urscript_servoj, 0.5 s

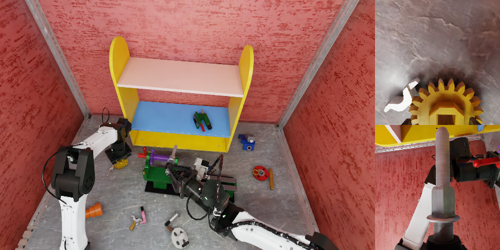R joints 50 75 35 39 -1 97, 268 20 275, 63 77 -1, -10 7 -99, 27. L joints -6 127 99 -61 -11 -49, 428 294 39, 4 19 -98, 68 -72 -12, 48. Camera -60 -33 882, 66 0 -75, 4 -100 3
servoj([0.8761, 1.3055, 0.6187, 0.6848, -0.0099, 1.6973]) # right
rq_move(182) # right
servoj([-0.1001, 2.2141, 1.7197, -1.0569, -0.1964, -0.8483]) # left
rq_move(124) # left

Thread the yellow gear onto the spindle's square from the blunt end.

rq_move(255) # right
servoj([-0.0979, 2.2238, 1.7126, -1.0438, -0.1703, -0.8263]) # left
rq_move(135) # left
